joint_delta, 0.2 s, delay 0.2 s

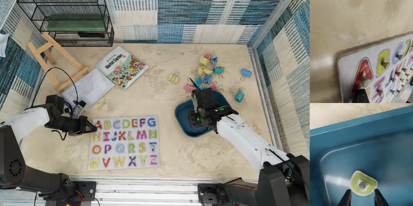R joints 18 86 49 -34 2 5, 299 -210 47, 31 8 -95, 23 -97 0, 28. L joints 11 97 46 -45 39 9, 248 243 18, 3 -65 -76, 6 -76 65, 0. Camera 47 -41 791, 40 2 -92, 2 -100 -1

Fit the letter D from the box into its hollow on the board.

R501526469552500503501 L499504490513458492500
